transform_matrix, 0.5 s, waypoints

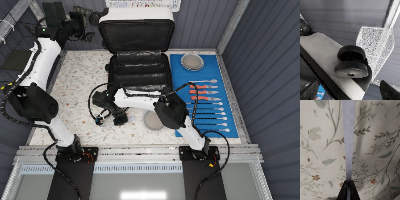R 157 94 51, 0 0 -100, 94 34 0, 6. L 511 212 382, 85 -41 -33, 32 -11 94, 93. Camera -179 -47 827, 52 -1 -86, -1 -100 1
right matrix: -0.344 0.939 -0.001 0.157 0.939 0.344 0.004 0.094 0.004 0.000 -1.000 0.051; gripper: 0.006
left matrix: 0.426 0.319 0.847 0.511 0.904 -0.107 -0.414 0.212 -0.041 0.942 -0.334 0.382; gripper: 0.093

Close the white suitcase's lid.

right matrix: -0.347 0.938 -0.002 0.162 0.938 0.347 0.025 0.049 0.024 0.007 -1.000 0.060; gripper: 0.000
left matrix: 0.429 0.319 0.845 0.553 0.902 -0.107 -0.418 0.206 -0.043 0.942 -0.334 0.372
